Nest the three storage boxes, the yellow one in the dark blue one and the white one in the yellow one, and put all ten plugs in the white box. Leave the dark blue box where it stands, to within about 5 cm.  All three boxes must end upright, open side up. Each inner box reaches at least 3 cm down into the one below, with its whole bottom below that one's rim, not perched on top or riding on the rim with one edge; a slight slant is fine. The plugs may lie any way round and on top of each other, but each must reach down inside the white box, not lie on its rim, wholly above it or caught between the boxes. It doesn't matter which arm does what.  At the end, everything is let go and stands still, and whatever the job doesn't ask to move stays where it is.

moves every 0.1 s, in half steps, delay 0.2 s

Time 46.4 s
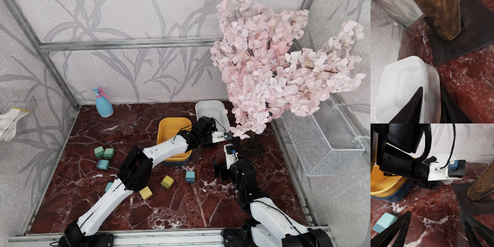C551 R538691359475542587596498528093 L538707397561561550508558419034

L498496496498500500493
L498496496498500500493
L498496496498500500485
L498496496498500500489
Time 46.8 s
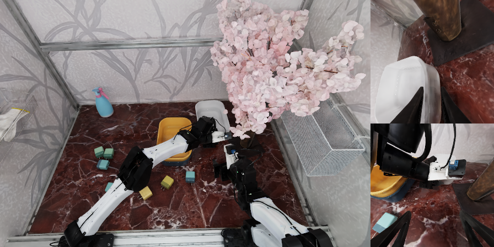C551 R538691359475542587596498528093 L538707397561561550508558419030

L498494496498500500487
L496496494498500500492
L496496494498500502491
L496494498
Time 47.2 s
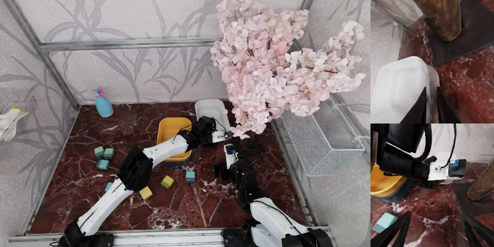C551 R538691359475542587596498528093 L538707397561561549508558419013

L496492500
L498488504
L498488502
L498488502
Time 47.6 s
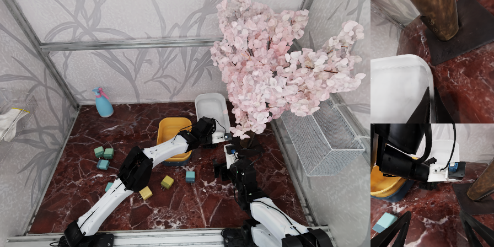C551 R538691359475542587596498528093 L538708396561563549507557418006

L500488502502500498495
L500488502502500498495
L502490502
L502488502
